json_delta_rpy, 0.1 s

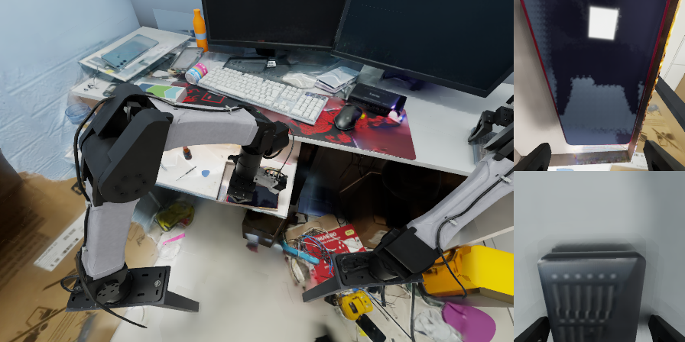R 268 -682 167, 8 -4 -100, -56 -83 -2, 88. L 240 21 41, 3 17 -99, -97 25 1, 83. Camera -89 14 578, 59 -7 -81, -7 -100 3

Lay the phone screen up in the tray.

{"right": {"position": {"x": 0.0, "y": 0.0, "z": -1.9}, "rotation": {"roll": 0.0, "pitch": 0.0, "yaw": -0.1}}, "left": {"position": {"x": -0.1, "y": -0.1, "z": 2.8}, "grip": 0.89}}
